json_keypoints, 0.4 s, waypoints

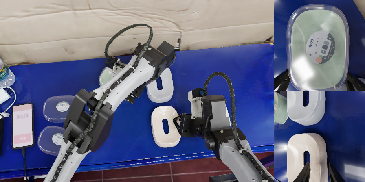R 239 -176 41, 47 39 -79, -1 -90 -45, 34. L 382 -20 43, 22 35 -91, 83 -56 -2, 93. Camera -27 -8 932, 40 -4 -92, -10 -100 0
{"right": {"points": [182.2, -222.9, 136.3, 239.2, -152.0, 53.5, 238.8, -200.6, 29.3]}, "left": {"points": [356.4, -61.8, 153.1, 429.0, -51.8, 42.6, 335.5, 11.1, 44.3]}}

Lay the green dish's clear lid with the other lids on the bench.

{"right": {"points": [180.5, -242.3, 186.7, 237.6, -172.7, 103.1, 236.5, -219.7, 79.7]}, "left": {"points": [357.1, -62.7, 151.3, 421.0, -48.0, 41.2, 347.1, 3.0, 41.7]}}
